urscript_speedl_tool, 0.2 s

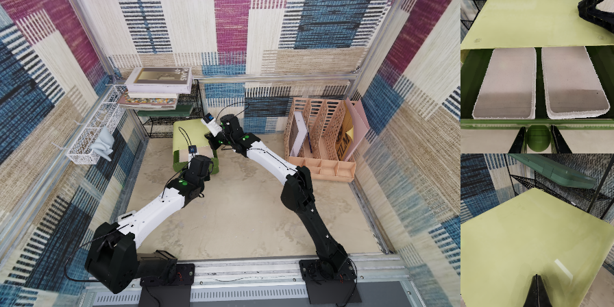R -120 641 637, -74 41 53, 58 0 81, 0. L -158 681 492, -17 54 82, 98 3 18, 23. Camera 880, -1 77 64, 100 2 0

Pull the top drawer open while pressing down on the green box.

speedl(in_tool([0.000, -0.002, -0.001, -0.02, 0.00, 0.00]), a=5) # right
rq_move(254) # right
speedl(in_tool([-0.074, 0.000, -0.101, 0.02, -0.46, -0.02]), a=5) # left
rq_move(206) # left
